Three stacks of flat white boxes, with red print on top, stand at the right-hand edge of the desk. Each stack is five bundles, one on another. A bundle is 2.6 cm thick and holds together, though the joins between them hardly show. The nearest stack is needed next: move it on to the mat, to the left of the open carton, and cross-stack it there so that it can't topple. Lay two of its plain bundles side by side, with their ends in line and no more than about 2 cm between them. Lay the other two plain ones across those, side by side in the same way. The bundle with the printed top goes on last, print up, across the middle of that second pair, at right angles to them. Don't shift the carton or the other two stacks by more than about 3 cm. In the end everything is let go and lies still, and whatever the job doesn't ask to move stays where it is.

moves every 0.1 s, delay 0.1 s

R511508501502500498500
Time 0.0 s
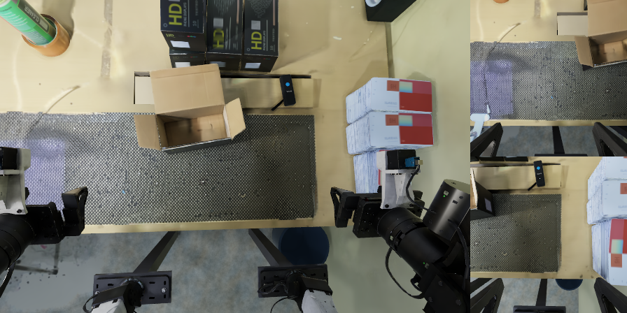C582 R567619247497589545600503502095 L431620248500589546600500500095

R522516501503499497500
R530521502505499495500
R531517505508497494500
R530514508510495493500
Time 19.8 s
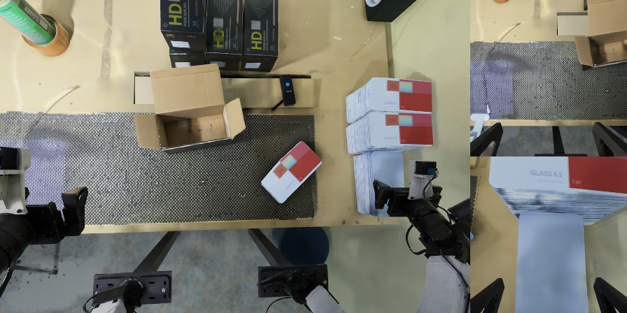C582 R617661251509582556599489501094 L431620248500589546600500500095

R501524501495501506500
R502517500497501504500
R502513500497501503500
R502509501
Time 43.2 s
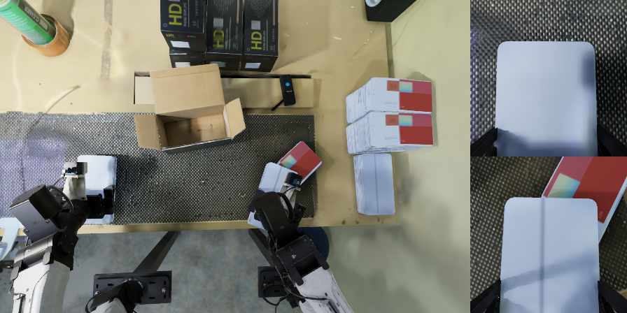C582 R539678242512589544594504465090 L418683249498588547600503499090

R471481520513514501490 L462485544512499502490
R471482520513513502490 L462487544512501502490
R470485519513513502490 L466494540510502501490
R470486518513513502490 L471501537508503500490
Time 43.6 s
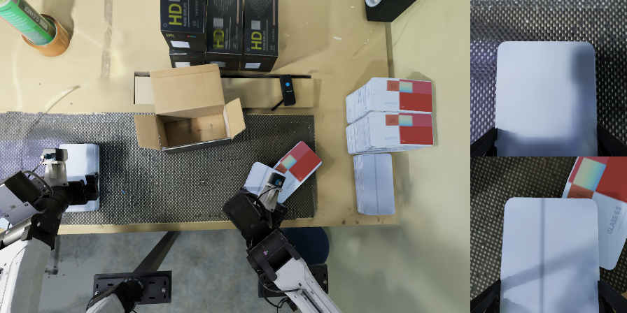C582 R528679242515589544591505459090 L406685257495588548600504503090

R466488519513512502490 L483498528508503499490
R462490517512510502490 L491491522508503500490
R462495515510508502490 L496484518510503501490
R465498512508506502490 L497484517509503501490
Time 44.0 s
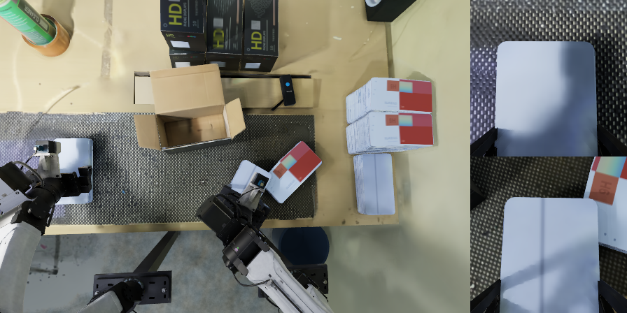C582 R517681244520586547588505453090 L401689261497588547600502503090

R474498510507505502490 L496484517509502501490
R483497512506504500490 L497490517508502500490
R489496514506504499490 L497496515506502499490
R492497514505503498490 L497502511503501498490
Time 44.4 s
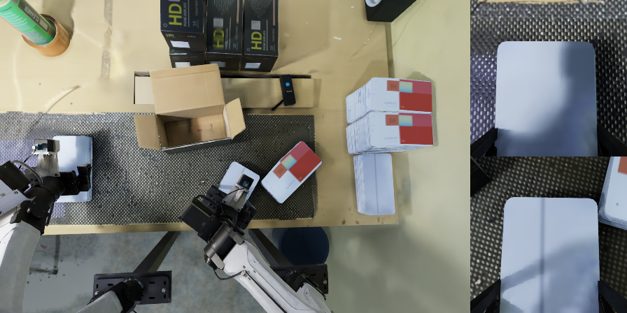C582 R512686243522587545587503451090 L401688263497587550600503502090

R493494513506502499490 L498504507
R494494512506501499490 L498504505
R495496510505501498490 L498504504501500499490
R495499510504501497490 L499506504500500499490
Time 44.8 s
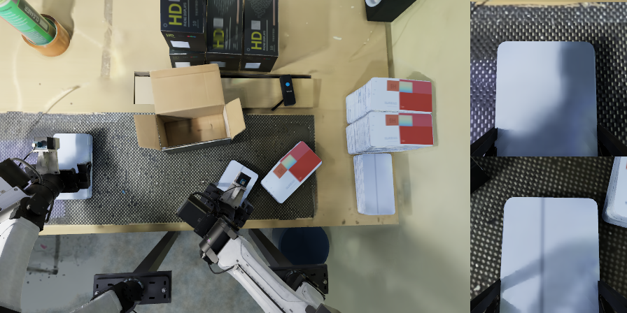C582 R511687244524586544587502450090 L401689264498587550600501501090

R496502508503501497490 L499508504
R497504506501500497490 L499511502499500498490
R498506504500500497490 L500512501
R499506503500500497490 L500512500
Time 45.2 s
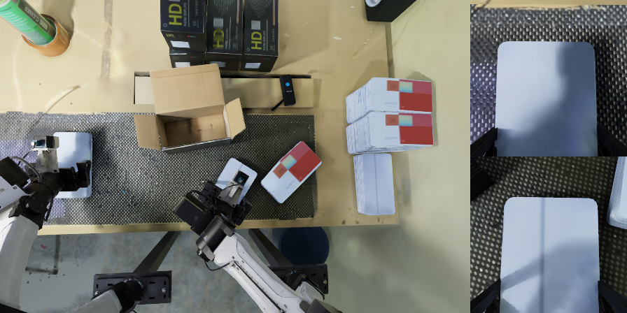C582 R510688246525585546586502450090 L401689265499586550600500501090

R500506502500500497490 L500511499
R501506501500500497490 L500511498
R501506501500500497490 L500511498
R501506501500500497490 L500511498
R501506501500500497490 L500511498
R501506501500500497490 L501510497
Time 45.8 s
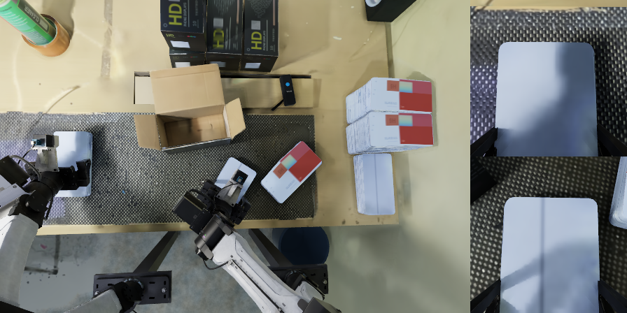C582 R509688246525585546586502449090 L400689266499586551600500501090

R501506501500500497490 L501510496497500499490
R501506501500500497490 L502510495497499499490
R501506501500500497490 L502510494496499499490
R501506501500500497490 L502510494496499499490
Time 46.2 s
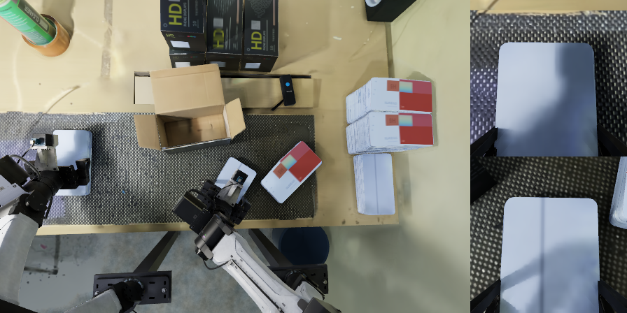C582 R509688246525585546586502449090 L400689267499585552600501500090

R501506501500500497490 L502510494496499499490
R501506501500500497490 L502510494496499499490
R500503501500500498514 L501505497498500499514
R500500500500500500505 L500500500500500500505
R500487500503500504500 L500487500503500502500
R500471502507500507500 L500471500507500504500
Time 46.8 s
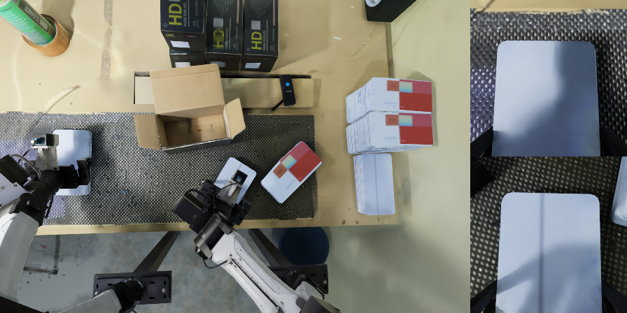C582 R509689245525586544586501450093 L400690267500586552600500500093

R499453505513500511500 L500454500511500507500
R498441508516500514500 L500443499514500508500
R514454508513498508500 L514455494510502505500
R529471507509496501500 L529474487505504502500
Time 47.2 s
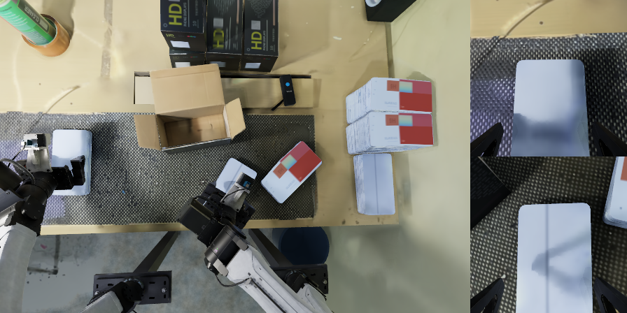C582 R509678245514585550586515451094 L399679268494580560600507501093

R541486506505494495500 L541492481500505498500
R542489507504492494500 L547498480498506496500
R538485509505490495500 L546496480498505496500
R536483511506489495500 L545494479499504496500
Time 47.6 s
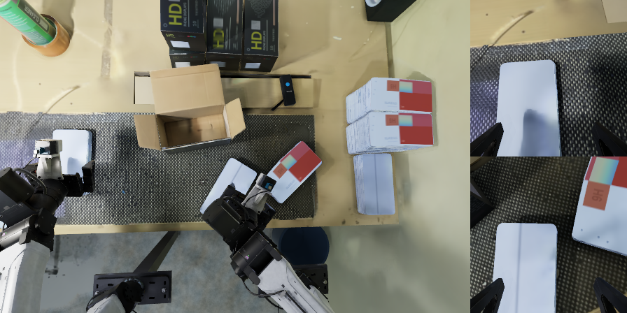C582 R523676244515585550588512453094 L410676265498578562600508494093

R536484511506488495500 L545495478498504496500
R537485511506488495500 L543496477498503496500
R537486511506488494500 L542498477497503496500
R537485511506487494500 L541499476497502496500
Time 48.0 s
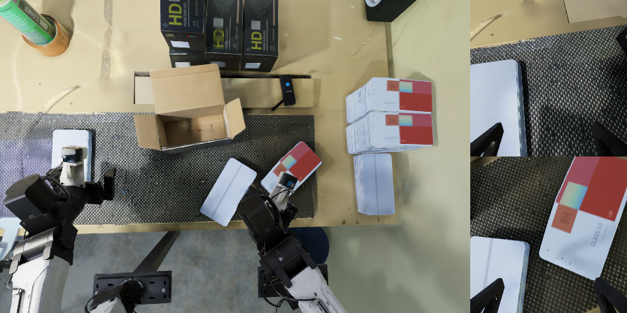C582 R537675244514585551591509460094 L424674261505578563599505486093

R536485511506487494500 L541500477496502496500
R537485511507486493500 L541501478496502496500
R536485512507486493500 L540501479496502496500
R537485512506485493500 L539502479496501497500
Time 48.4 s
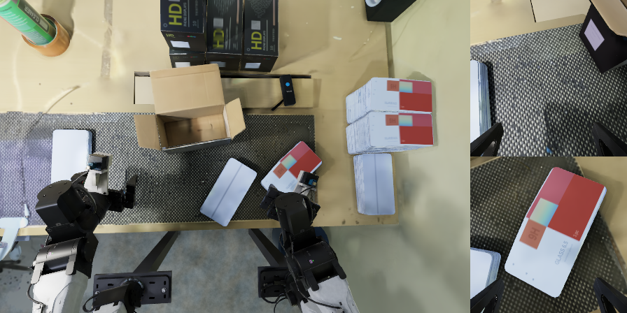C582 R550675244514585551594505466094 L439674257512578562598501479093

R536484513506485493500 L538502481496501497500
R537484513507485492500 L538502482496500497500
R537484513507484492500 L537502484497500497500
R538484513507484491500 L536502484497500497500
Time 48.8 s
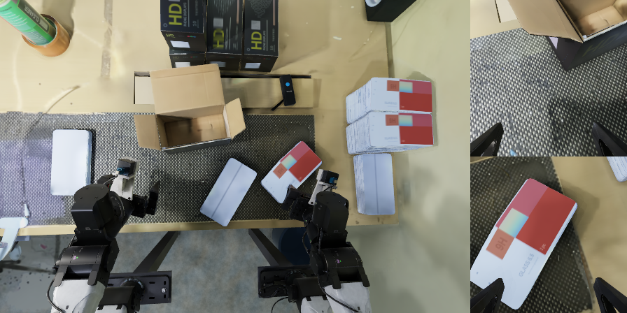C582 R564675245512585551596502474094 L454674254520579559596498471093

R538483514508484490500 L535501487497500498500
R538483515507483490500 L535500490498499498500
R540482516507483489500 L535499492499499498500
R542480518508483488500 L535498495500499497500
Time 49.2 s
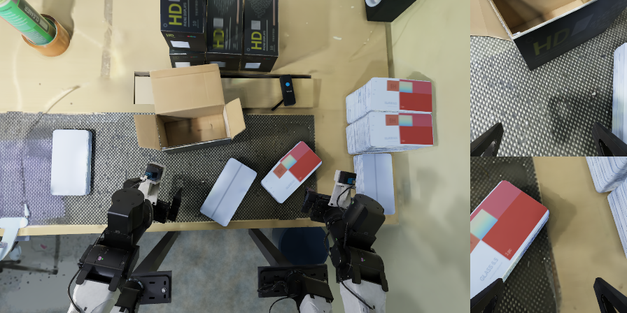C582 R577675244510585551598499483094 L469675250526580554593494464093

R544475521509484488500 L536495499501499497500
R545474521510485488500 L537493501501499496500
R546474520509486488500 L539490503502500496500
R547475519508486488500 L540489504503500496500
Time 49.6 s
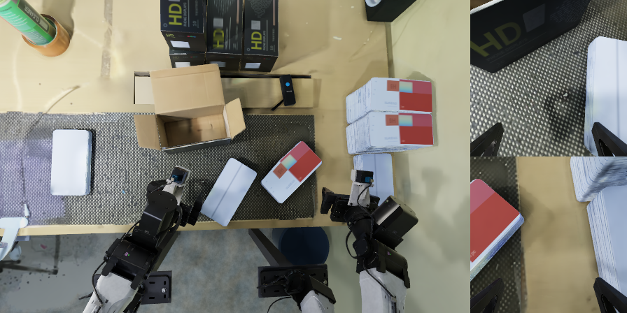C582 R590675245508585553600496492094 L482678248530581550591491459093

R548476518508486488500 L540490503503500496500
R547478517507486488500 L539491503503500496500
R533480515507489489500 L526490504503498496500
R530483514506492491500 L522491504502499498500
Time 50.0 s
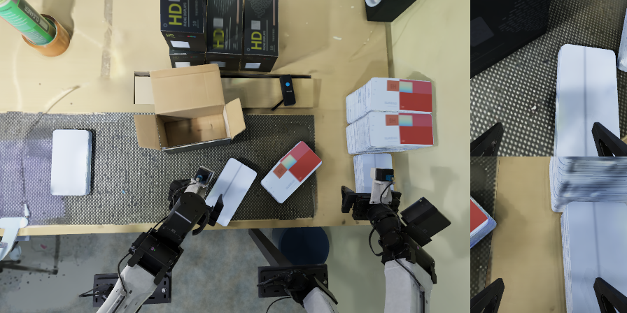C582 R603674247506583555600492501094 L496678247535581547588489454093

R528486512505495493500 L520493504502499499500
R532487512504497494500 L522495503501500500500
R526487510504499494500 L516495502
R522487510503499494500 L512494502501500500500
